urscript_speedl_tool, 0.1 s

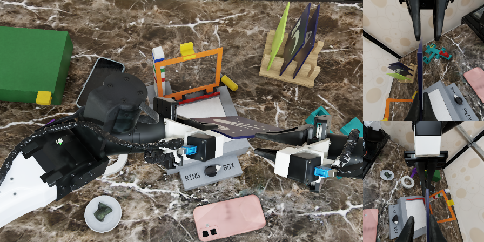R 143 538 200, -88 37 29, 4 -55 83, 21. L 66 576 238, 90 38 23, -3 57 -82, 4. Camera 850, 3 92 40, 100 -4 0

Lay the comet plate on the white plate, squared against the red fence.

speedl(in_tool([-0.003, -0.002, 0.001, 0.00, 0.04, -0.02]), a=5) # right
rq_move(195) # right
speedl(in_tool([0.002, -0.005, -0.004, -0.02, 0.05, 0.03]), a=5) # left
rq_move(255) # left
